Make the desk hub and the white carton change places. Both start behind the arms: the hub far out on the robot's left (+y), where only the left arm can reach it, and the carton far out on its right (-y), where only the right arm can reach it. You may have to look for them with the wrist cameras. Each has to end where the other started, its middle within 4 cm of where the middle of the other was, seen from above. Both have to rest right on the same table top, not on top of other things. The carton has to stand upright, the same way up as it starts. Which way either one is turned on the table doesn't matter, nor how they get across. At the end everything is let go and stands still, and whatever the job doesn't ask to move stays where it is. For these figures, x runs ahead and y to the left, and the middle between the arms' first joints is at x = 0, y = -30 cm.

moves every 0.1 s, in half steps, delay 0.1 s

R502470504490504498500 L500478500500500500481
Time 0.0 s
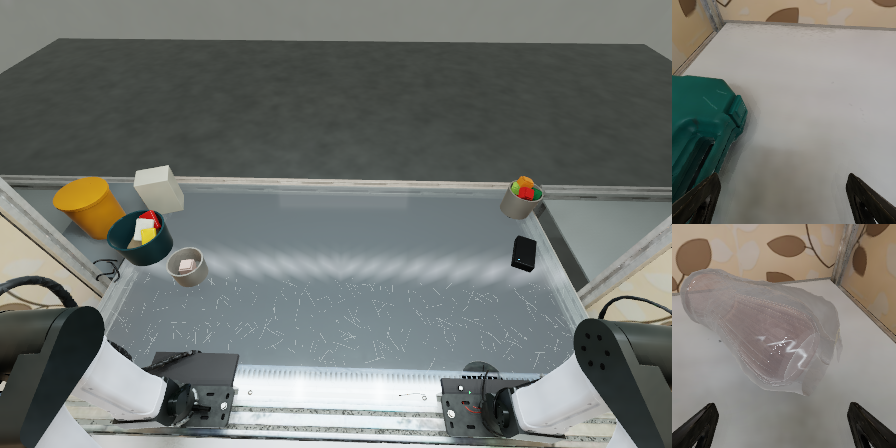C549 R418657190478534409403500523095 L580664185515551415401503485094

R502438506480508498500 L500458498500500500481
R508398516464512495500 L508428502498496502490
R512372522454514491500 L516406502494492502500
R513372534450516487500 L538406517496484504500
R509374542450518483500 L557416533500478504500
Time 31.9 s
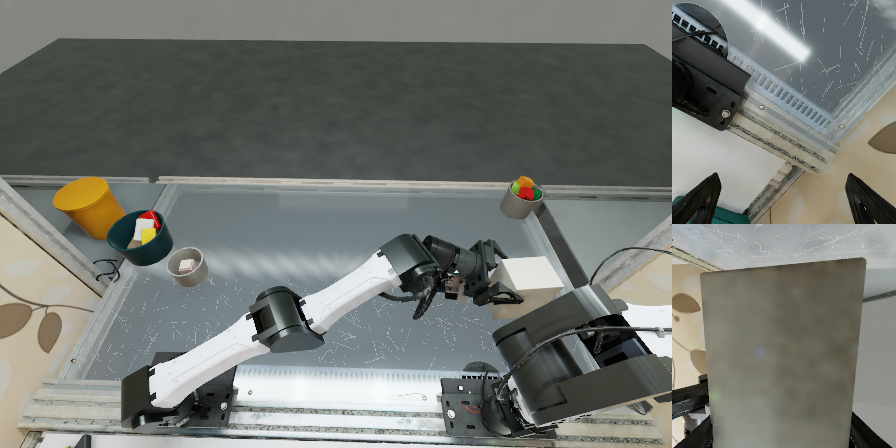C549 R592640329593528477523504597076 L618642289500600508583496555094

R506536478496512500490
R506530480498512498490
R506530482498510500490
R504528488498506502490
R502516494
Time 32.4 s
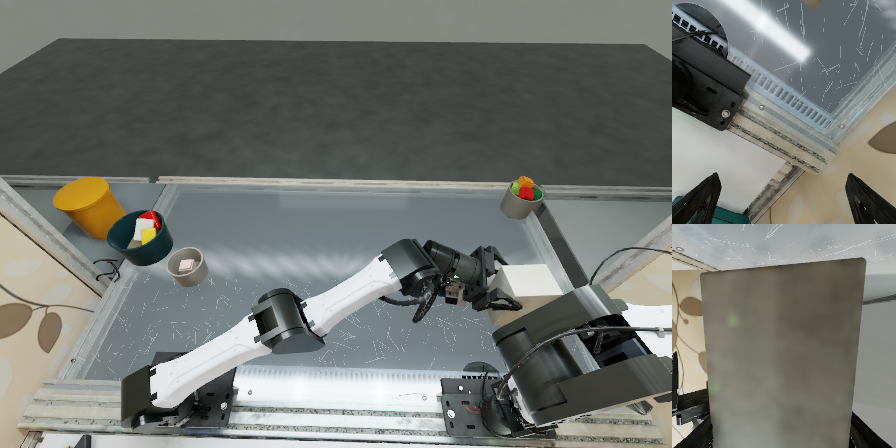C549 R593645327592527473527505596076 L618642289500600508583496555094

hold
R498494502
R498494502
hold
hold
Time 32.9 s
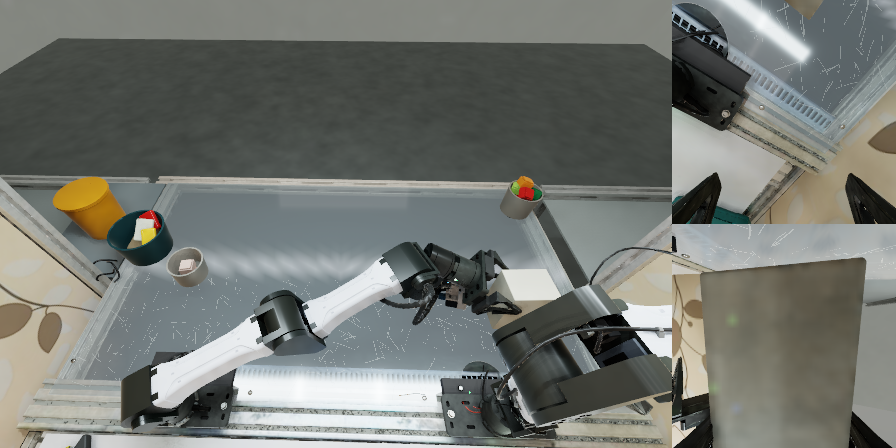C549 R593645326592527472528505596076 L618642289500600508583496555094

hold
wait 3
R498496502
R500490502
R500486502
R500480502
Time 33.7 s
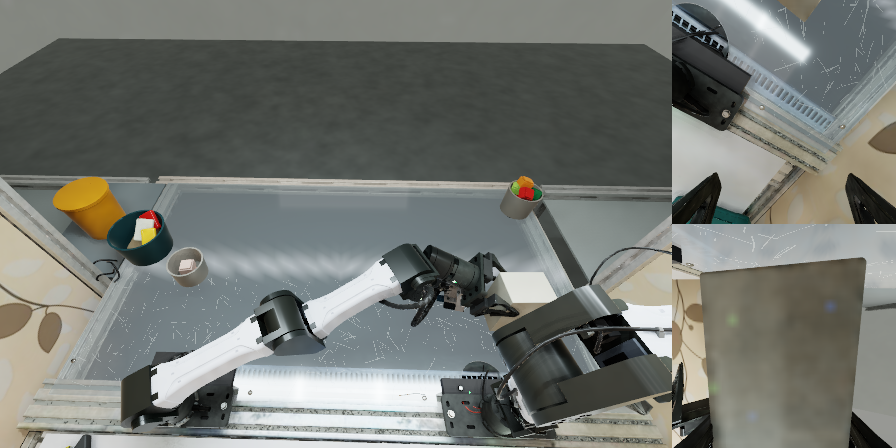C549 R592647326591529471528507596076 L618642289500600508583496555094

R500480502
R500482502
R500482502
R500484502
R500490502
R500494502
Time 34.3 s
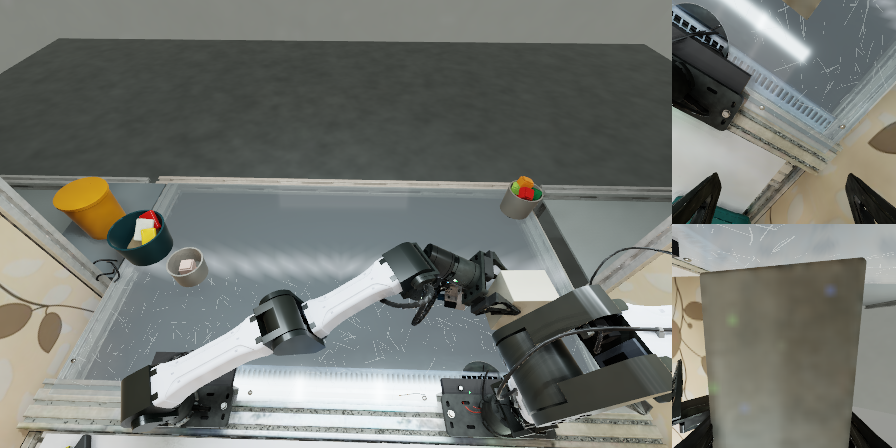C549 R592646326592528472527506596076 L618642289500600508583496555094

R500496500
R500496500
R502508498 L500498500
R502524498
R504542498502502502490
R504552498
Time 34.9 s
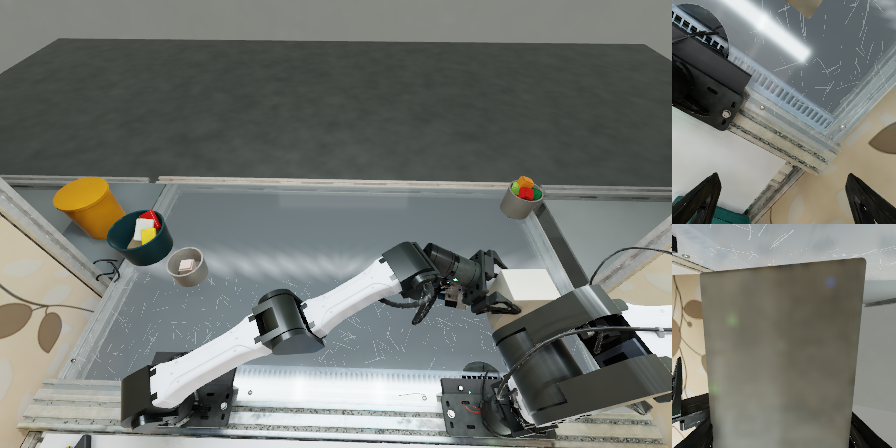C549 R592646326592528472527505596076 L618642289500600508583496555094

R506552498
R506562498500502504490
R504572496500502508490
R504580496498502508490
R504584496498502510490
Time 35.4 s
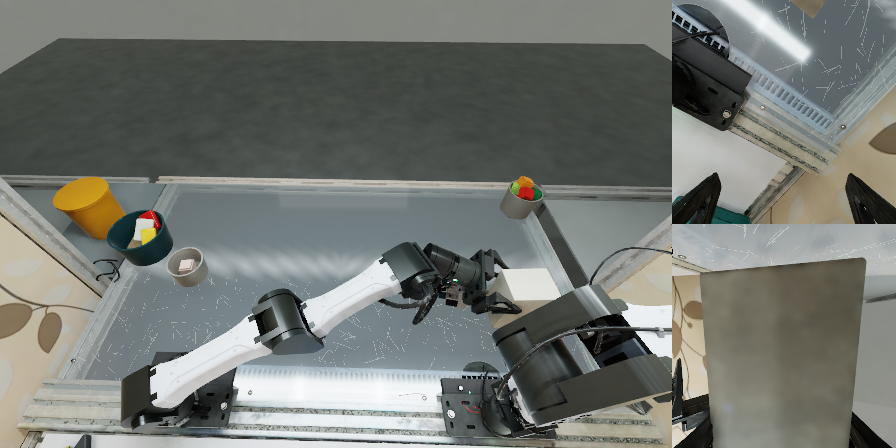C549 R593645327592526472528502596076 L618642289499600508583496555094

R504588496496502510490
R504588496496502510490
R502584494496502510490
R502578494496502510519
R502576494496502510519
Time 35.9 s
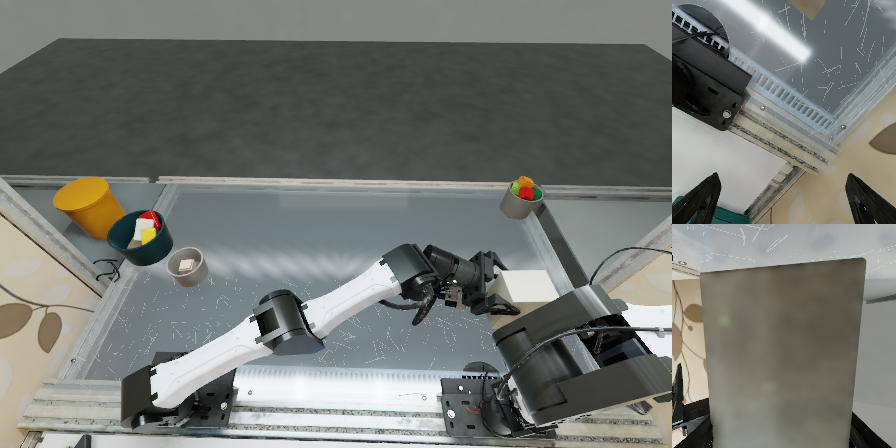C549 R593646327592527472528502596078 L618642289499600508583496555094

R502576494496502510516
R502576494496502510500
R502572494496500510500
R502556494496500508500
R500530494 L492494524500484500500
